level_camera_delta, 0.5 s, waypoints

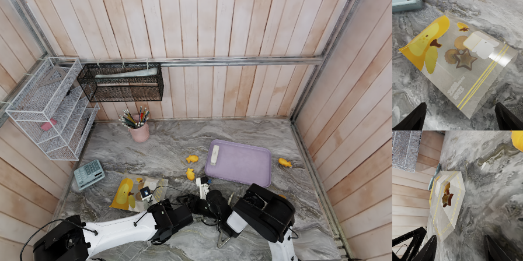R -72 855 332, -85 32 41, 43 88 19, 57. L -189 815 282, -40 69 60, 86 6 50, 86. Camera 894, -1 77 64, 100 2 0

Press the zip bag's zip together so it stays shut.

R500481495479518517501 L510484548490517489465
